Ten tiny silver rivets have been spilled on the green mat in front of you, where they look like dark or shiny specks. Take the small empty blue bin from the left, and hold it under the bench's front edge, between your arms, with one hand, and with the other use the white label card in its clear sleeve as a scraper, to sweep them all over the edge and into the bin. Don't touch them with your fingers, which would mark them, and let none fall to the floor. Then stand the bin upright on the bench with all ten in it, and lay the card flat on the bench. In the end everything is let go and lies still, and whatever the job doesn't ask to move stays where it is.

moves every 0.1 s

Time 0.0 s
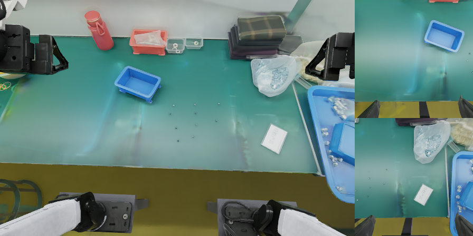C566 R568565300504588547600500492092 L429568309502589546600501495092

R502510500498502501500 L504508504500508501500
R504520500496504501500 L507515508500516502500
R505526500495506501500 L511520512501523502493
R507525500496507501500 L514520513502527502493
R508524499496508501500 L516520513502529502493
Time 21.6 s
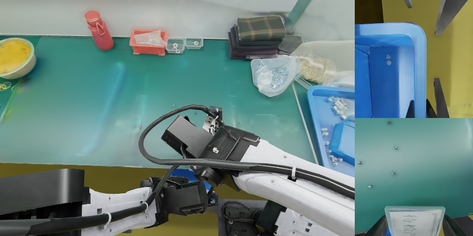C566 R515626280509593536597499477062 L503659253533593516494519402010

R503502499
R503502499
R502502498
R502502498
R502502499
R502502499
R502502499
R501502499
hold
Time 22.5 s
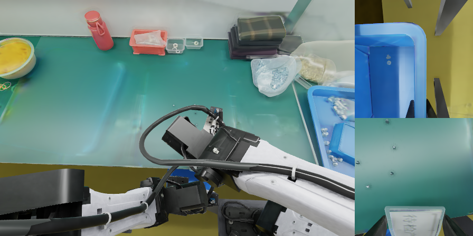C566 R515627280510593535597499477062 L503659253533593516494519402010

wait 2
R499500515499499500500
R497500530499497500500
R494500541499495500500
R488497533499493501500
R486495535500492501500
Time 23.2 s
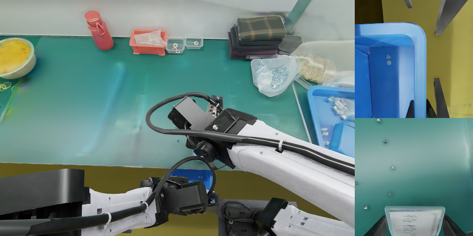C566 R517628289512593535597497476062 L503659253533593516494519402010

R485495540500492502500
R486496548500492502500
R487496536499492502500
R487496536499491502500
R486496541500491503500
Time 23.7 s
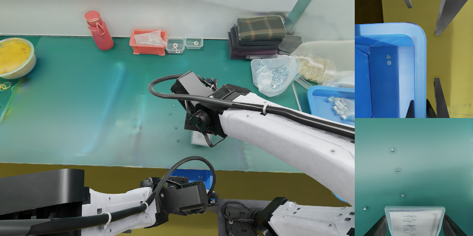C566 R516628303510593534598496481062 L503659253533593516494519402010

R486497549500492503500
R487497537500492502500
R487497537500492502500
R486497542500492503500
R487497550501492503500
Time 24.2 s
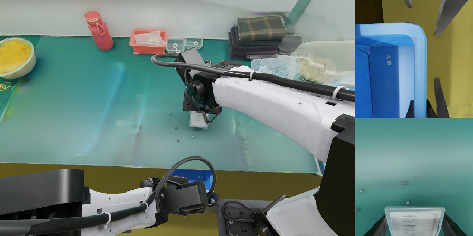C566 R515628317508593535599497486062 L503659253533593516494519402010

R489499538500493502500
R488498538500493502500
R487497543500493503500
R488498549500493503500
R491500535500494502500
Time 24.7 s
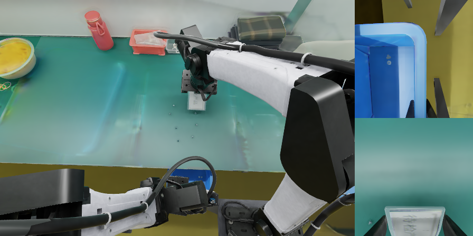C566 R513628334506593536600497491062 L503659253533593516494519402010

R492501535500494502500
R492500539499495502500
R493500544500496503500
R495508535500497503500
R495515526500497503500
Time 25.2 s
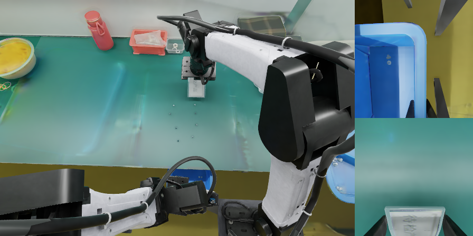C566 R513628346505593536600497493062 L503659253533593516494519402010

R494524510499497502500
R493530500500497503500
R494525483499497502500
R496520467496497501500
R494505464498498502500
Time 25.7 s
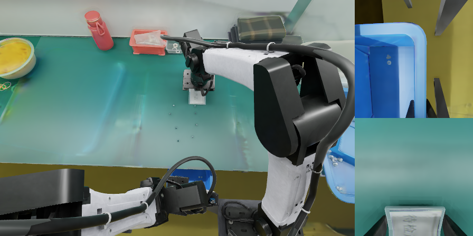C566 R515640342506594533600496494062 L503659253533593516494519402010

R490490465502498504500
R490491465502499504500
R492492466502500503500
R493492467502500503500
R493493467503501503500
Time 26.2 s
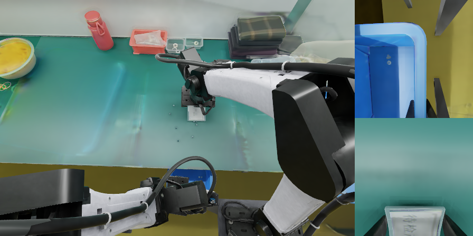C566 R513639325504594533600497497062 L503659253533593516494519402010

R494493467503501503500
R495493467503501502500
R495493467502501502500
R495494467502501502500
R495495467503502502500
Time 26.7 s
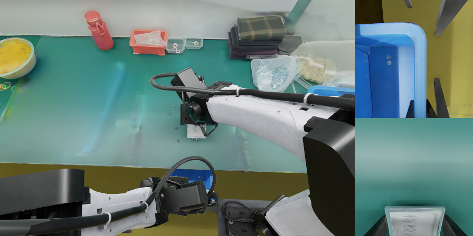C566 R512638309504594533600496498062 L503659253533593516494519402010

R496496467503502502500
R496495468502502503500
R496495468502502503500
R496496468502502503500
R497497466502502502500
